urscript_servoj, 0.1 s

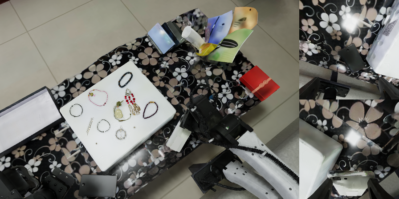R joints 5 56 44 -56 1 62, 214 -216 114, 36 1 -93, -78 -54 -31, 56. L joints 10 81 81 -82 4 -16, 257 266 193, 15 -3 -99, 43 -90 9, 94. Camera 162 6 837, 28 -19 -94, -55 -83 1
servoj([0.0849, 0.9852, 0.7690, -0.9840, 0.0232, 1.0788]) # right
rq_move(104) # right
servoj([0.1757, 1.4146, 1.4103, -1.4234, 0.0635, -0.2751]) # left
rq_move(0) # left

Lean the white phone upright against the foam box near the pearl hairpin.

servoj([0.2818, 0.9058, 0.7781, -0.9417, 0.2287, 1.0536]) # right
rq_move(216) # right
servoj([0.1789, 1.4571, 1.3411, -1.3914, 0.0858, -0.3898]) # left
